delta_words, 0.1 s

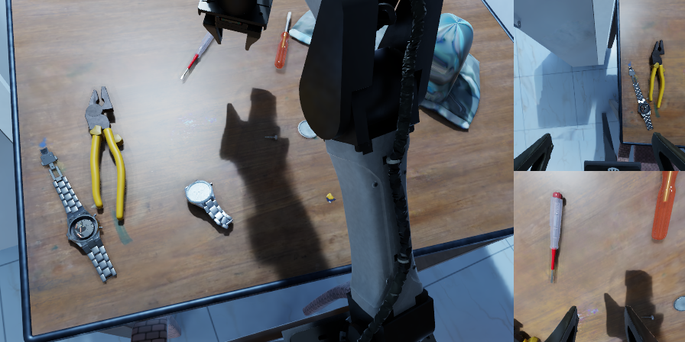R 14 438 465, 1 99 14, 98 1 -17, 45. L -351 241 145, -13 90 42, 95 0 30, 93. Camera 542, 11 89 45, 99 -12 0

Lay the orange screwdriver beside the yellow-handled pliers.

R right 59 down 10 away 63 tipaway 6 tipright 2 close 1 L right 0
